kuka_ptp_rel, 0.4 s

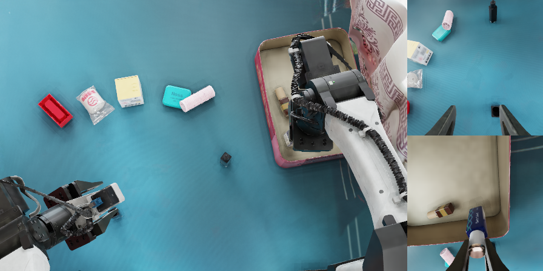R joints 11 92 68 -63 -2 105, 283 -171 108, 4 3 -100, -100 7 -4, 18. L joints 28 56 27 -54 46 94, 180 189 96, 42 -59 -68, -89 -42 -18, 51. Camera 60 19 1058, 23 -1 -97, -6 -100 0

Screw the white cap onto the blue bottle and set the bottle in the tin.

R: PTP_REL {A1 0.11, A2 0.16, A3 -0.59, A4 0.44, A5 0.07, A6 0.19}
R: GRIP(4.4)
L: PTP_REL {A1 6.01, A2 4.73, A3 -0.24, A4 1.73, A5 -5.42, A6 1.33}
L: GRIP(51.6)
